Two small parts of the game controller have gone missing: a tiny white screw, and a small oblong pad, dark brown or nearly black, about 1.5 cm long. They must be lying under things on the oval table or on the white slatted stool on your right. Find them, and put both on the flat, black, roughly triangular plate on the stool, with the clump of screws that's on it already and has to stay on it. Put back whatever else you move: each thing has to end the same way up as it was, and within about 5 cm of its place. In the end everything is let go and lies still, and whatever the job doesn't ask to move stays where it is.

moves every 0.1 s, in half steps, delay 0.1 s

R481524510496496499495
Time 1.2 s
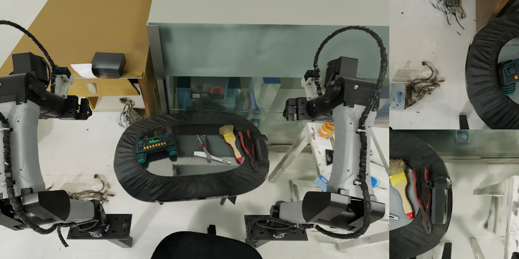C556 R582643361497588547600503500093 L406643359503589546600497500093

R465548521488490498495
R436586538480484496488
R417608554475480495491
R407624564474480494486
R409626568475482495491
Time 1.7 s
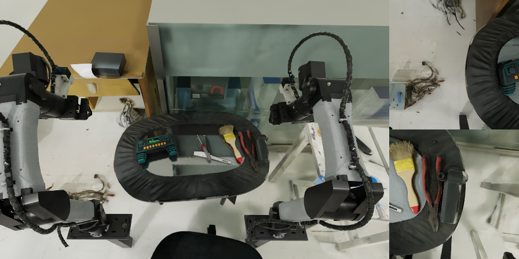C556 R570658366494594534599502512078 L406643359503589546600497500093

R410624569477486494493
R409622568478490492500
R406624565478492492500
R406622565478492490500
R414602564484494492500
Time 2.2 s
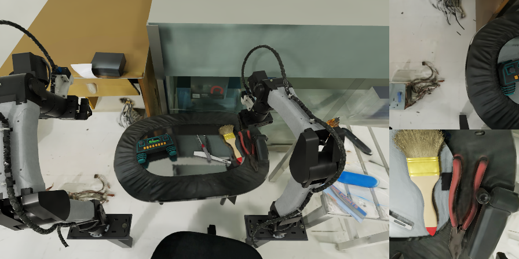C556 R551687377495599510597502526070 L406643359503589546600497500093

R421584562488496493500
R441560545491498495500
R455546533491498495500
R475524515493500497500
R488508506
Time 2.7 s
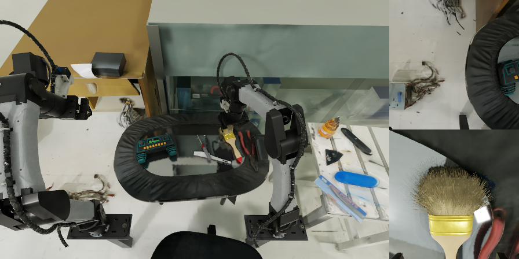C556 R537704388499600502595501530070 L406643359503589546600497500093

R497498495
R498496493
R498498493
R498498493
R498498493
R499498492
R499500492
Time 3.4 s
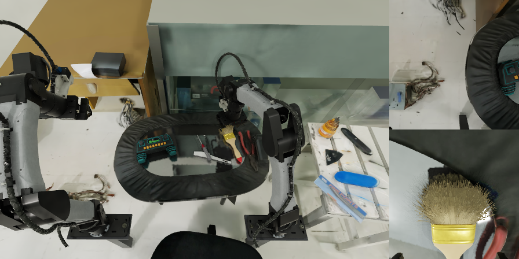C556 R536704389499600502595501530070 L406643359503589546600497500093

R498500493
R498502493
R498502493
R498502493
R498502493
R498502493
R498502493
R498502493
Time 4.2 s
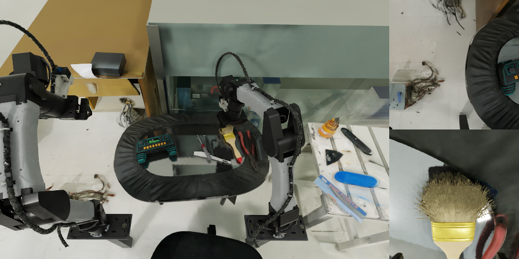C556 R536704389499600501595501530070 L406643359503589546600497500093

R497502495
R498502496
hold
hold
hold
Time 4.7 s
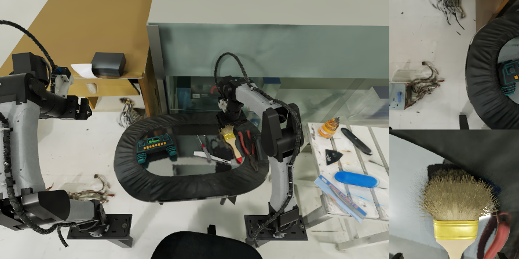C556 R536704388500600500595500530070 L406643359503589546600497500093

hold
R502506501
R503514500
R503514500
R503520500
R503524497
R504526495
R504528495
R504528498
R504526498
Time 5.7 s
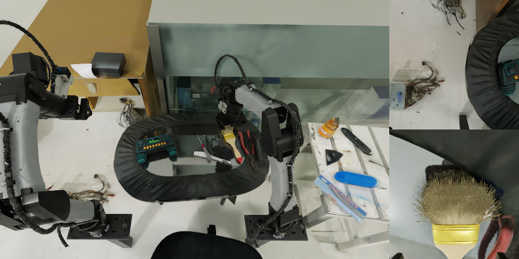C556 R536706388500600499595500530070 L406643359503589546600497500093

R504528498
R505528497
R505526497
R505528497
R505528497
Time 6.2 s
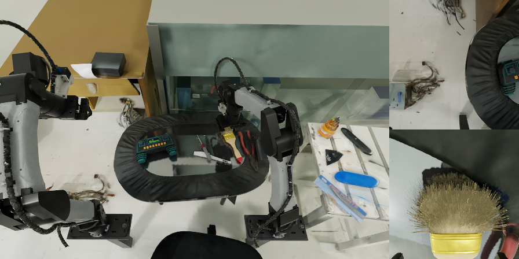C556 R536709388500600499595500530070 L406643359503589546600497500093

R505526497
R505528497
R504528498
R505528497
R504528498
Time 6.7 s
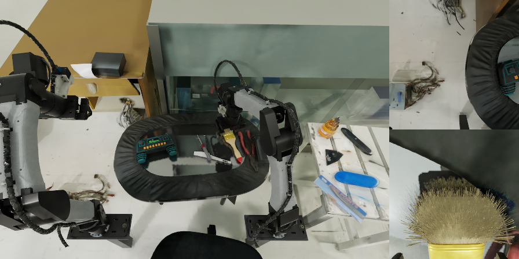C556 R536712388500600500595500530070 L406643359503589546600497500093

R505528497
R505526497
R505528497
R505530497
R505528497
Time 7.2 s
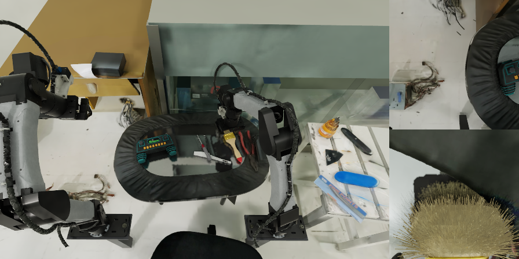C556 R536715388500600500595500530070 L406643359503589546600497500093

R505528497
R504528498
R505526497
R505528497
R500500500
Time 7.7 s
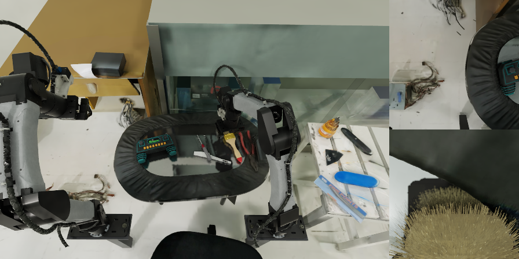C556 R536717388500600499595500530070 L406643359503589546600497500093

hold
hold
hold
R501500498
R501498498
R500498500502500501495
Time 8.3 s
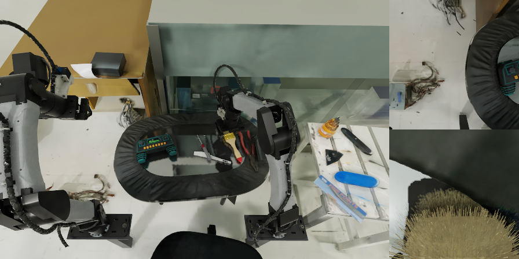C556 R536717388500600499595500530070 L406643359503589546600497500093

R500498500502500501495
R500498500502500501492
R500498500502500501492
R500498500502500501492
R500498500502500501492
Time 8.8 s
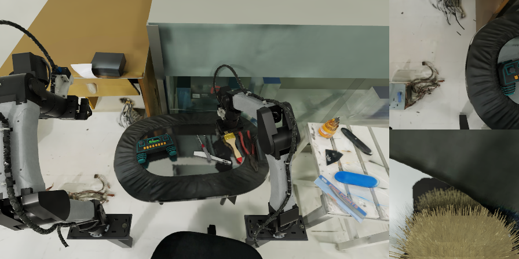C556 R536717388500600499595500530058 L406643359503589546600497500093

R500498500502500501492
R500498500502500501492
R500498500502500501492
R500498500502500501492
R501498498500500500495
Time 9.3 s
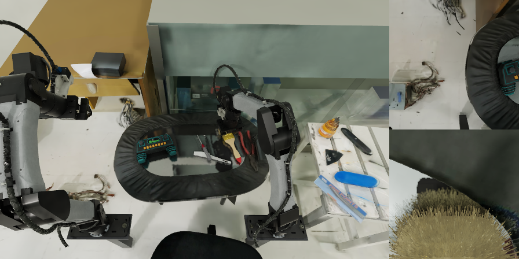C556 R536717388500600499595500530048 L406643359503589546600497500093

R501498498500500500495
R503480497500500500506
R501464498
R503432493
R504400485
R506370479
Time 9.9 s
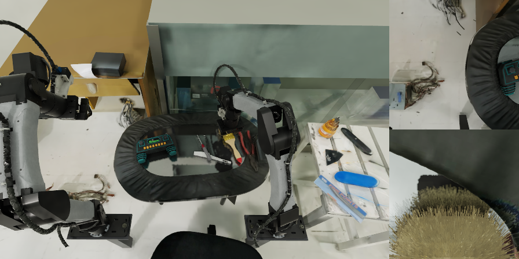C556 R537716387501600498595500530048 L406643359503589546600497500093

R509354474506500502500
R511356465
R514364457
R512382456
R512396456
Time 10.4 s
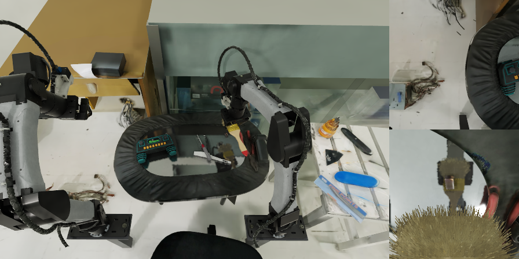C556 R538692384500600502595500530048 L406643359503589546600497500093

R511428465
R506452474
R504470483
R500476490
R499476494
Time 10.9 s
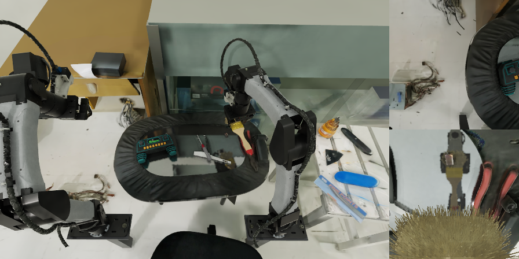C556 R539684380501600499595500530048 L406643359503589546600497500093

R498476496
R498476496
R498476496
R498476496
R498476499
R498478499
R500486500
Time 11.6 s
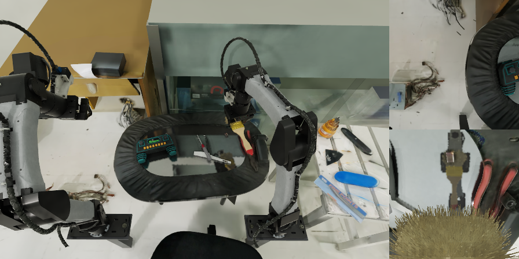C556 R539682379500600499595500530048 L406643359503589546600497500093

R500496500
hold
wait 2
R487510484500490500500
R475522467500480500500
R460540442500466500500
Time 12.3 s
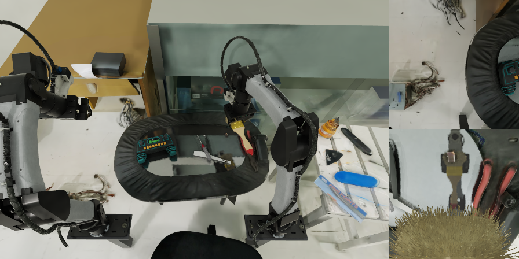C556 R538682378500600500595500531048 L406643359503589546600497500093

R451550430502456501500
R447558432503452503500
R444558436506450502500
R444560442505450504500
R443560443505448504500
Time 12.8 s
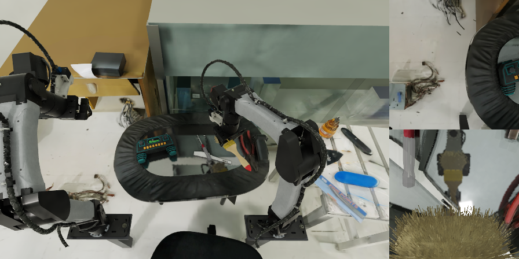C556 R528691361502600498583500555048 L406643359503589546600497500093

R446558446505448504500
R447558444505448504500
R450558444505448504500
R451558442505448504500
R455558448505450504500
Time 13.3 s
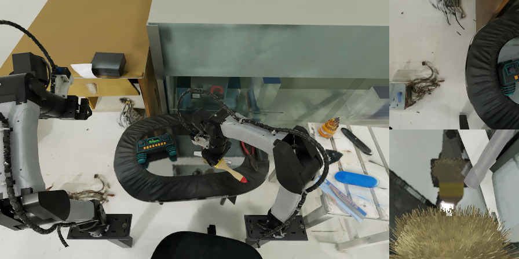C556 R518701346502600498561500580048 L406643359503589546600497500093

R457558452503452505500
R470560470503466505500
R481566485503480503500
R491564498502490501500
R496564502
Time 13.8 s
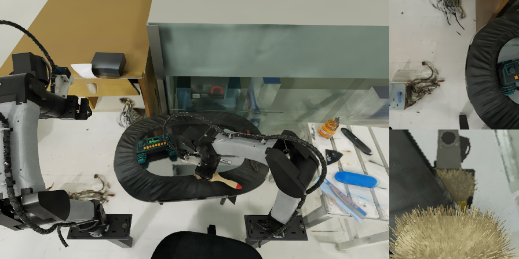C556 R511709338499600500541500591048 L406643359503589546600497500093

R502560501
R504554498
R507544498498496496516
R508536496498496496516
R509532495497496495510
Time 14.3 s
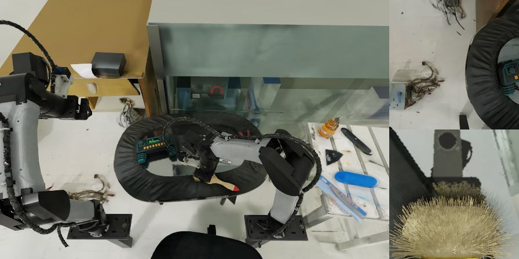C556 R510714338498600501541499591058 L406643359503589546600497500093

R511532493495496493500
R512532492495496493500
R512530492495496493500
R512518492495496493500
R513506493495496493500
R511488493495496493500
R509470495497496495500
R505460497
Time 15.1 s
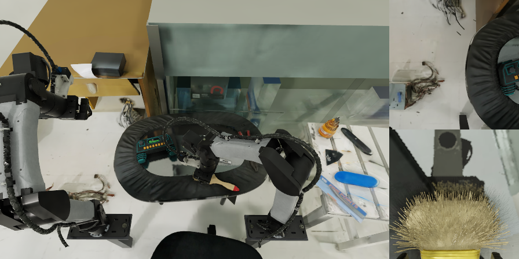C556 R510713338499600501541500591062 L406643359503589546600497500093

R507460498
R520476519498508496495
R532492544497518495495
R550504584497538495492
R565510617495552496492
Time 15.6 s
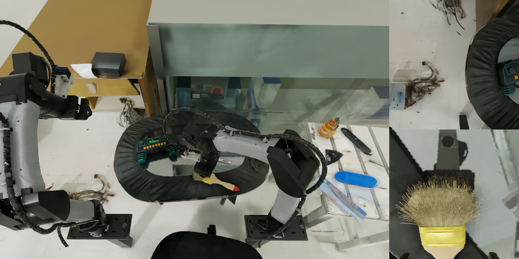C556 R511706342498600502546499589057 L406643359503589546600497500093

R570522629494558495492
R570530626492560494492
R568532622492556494492
R567532624491552495492
R563532610491546495492
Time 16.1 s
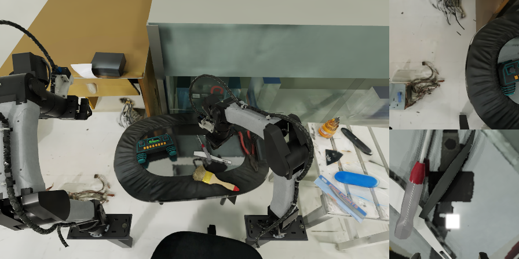C556 R524705371498600504576499565043 L406643359503589546600497500093

R557534595491540495492
R545536562488532496492
R536536545488524496492
R525534517488514496494
R517532504490508497500
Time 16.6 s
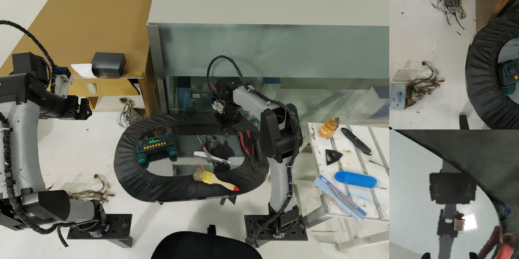C556 R533706390498600505589499545029 L406643359503589546600497500093

R513532493490504497500
R509532495490504497500
R509532495493504497500
R508532496493502497500
R508532496493502497500
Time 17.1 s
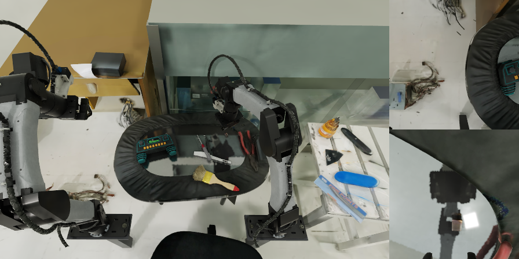C556 R533706390499600504590500543027 L406643359503589546600497500093

R510532498493502497500
R510532498493502497500
R510532498493502497500
R510532498493502497500
R510532498493502497500
R508530496493502497500
R507520498
R504510501
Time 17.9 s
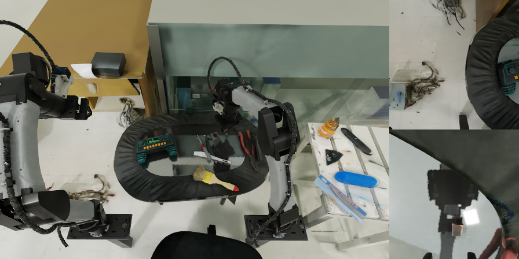C556 R533709390500600501590500543027 L406643359503589546600497500093

hold
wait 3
R503508500
R504512498
R504516498
R505520497
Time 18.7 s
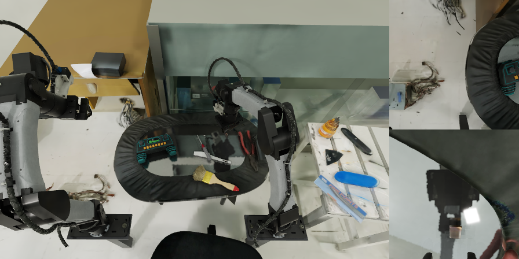C556 R534710390500600500590500543027 L406643359503589546600497500093

R507526495
R507526495
R504526495
R502528494
R501526496
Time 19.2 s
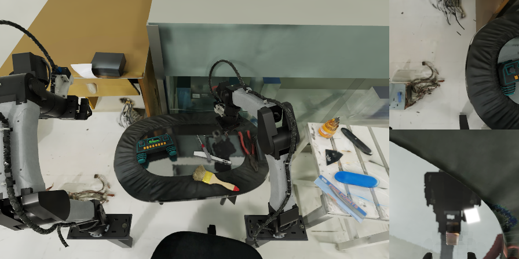C556 R535713389500600500591500542027 L406643359503589546600497500093

R501526496
R501526496
R502526494
R502526494
R502528494
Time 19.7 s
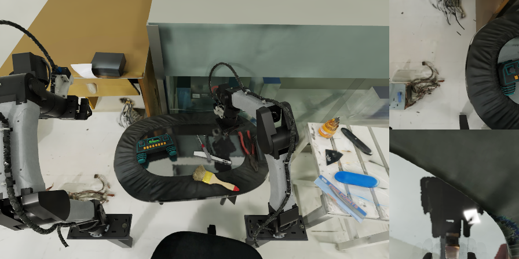C556 R535716390500600500591500542027 L406643359503589546600497500093

R502526494
R502526494
R501526496
R500500500500500500500
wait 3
R499500504502500501495
R497500503502500501495
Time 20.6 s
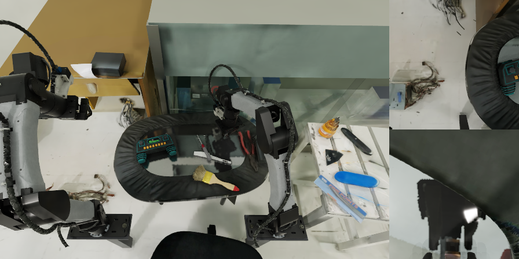C556 R535717389500600500591500542027 L406643359503589546600497500093

R499500504502500501494
R500500503502500501494
R500500503500500500494
R499500502500500500494
R499500502500500500494
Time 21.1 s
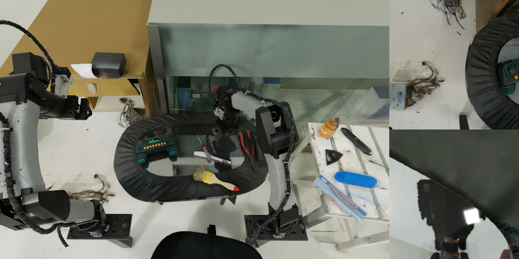C556 R535717390500600500591500542016 L406643359503589546600497500093

R500500500500500500494
R500500500500500500495
R500500500500500500495
R500500500500500500495
R500500500500500500495
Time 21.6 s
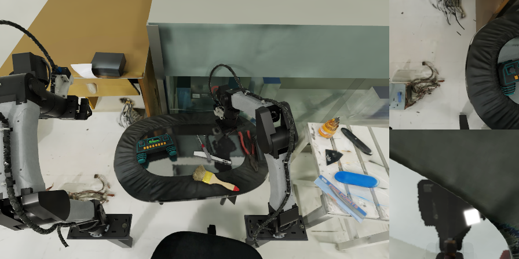C556 R535717390500600500591500542010 L406643359503589546600497500093

R500500500500500500507
R500490500
R500480500
R500462500
R500446497
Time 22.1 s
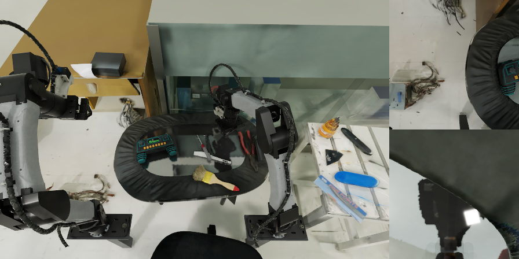C556 R535716390500600500591500542010 L406643359503589546600497500093

R501452496
R502464491
R503476490
R502478491
R501478496
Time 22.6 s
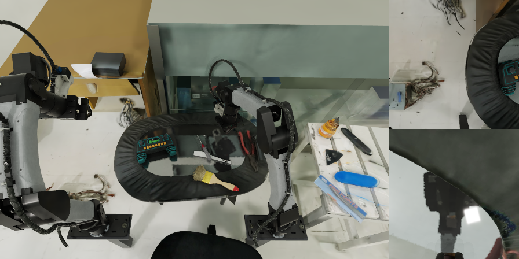C556 R535713390500600499591500542010 L406643359503589546600497500093

R501478496
R500478497
R500478497
R501478498
R501478498
R500478497
R500478497
R500478497
R501478498
R501478498
R500478500
R500478500
R500478500
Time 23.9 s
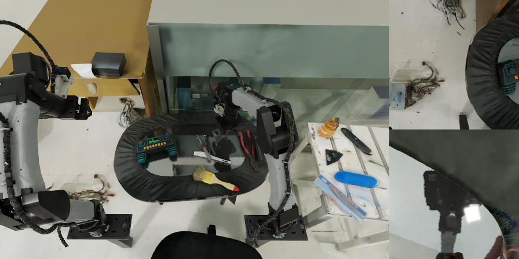C556 R535713390501600498591500542010 L406643359503589546600497500093

R499478502
R499478502
R499478502
R499478502
R499478502
R499478502
R499480502
R499486502
R499496502
hold
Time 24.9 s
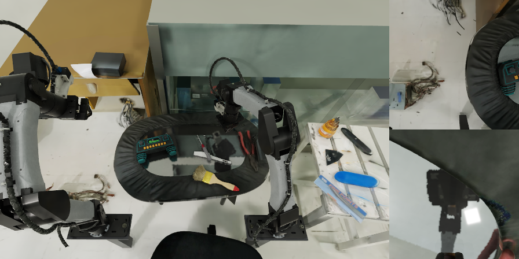C556 R535710390500600500591500542010 L406643359503589546600497500093

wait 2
R509472492502504501500
R518442484503508500500
R549416468504530501500
R576404454503552503500
R603412437500570503500
